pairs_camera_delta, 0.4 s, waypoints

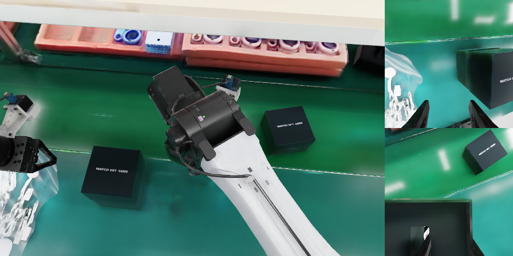R 46 25 582, 22 6 97, 90 37 -23, 40. L -321 67 625, 34 25 91, 94 1 -35, 51. Camera 769, 0 -46 -89

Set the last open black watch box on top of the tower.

R: position x=-149 y=+23 z=-21 rotation rx=+0.9 ry=-8.2 rz=-13.5 grip=-4 | L: position x=+0 y=+0 z=+0 grip=+1
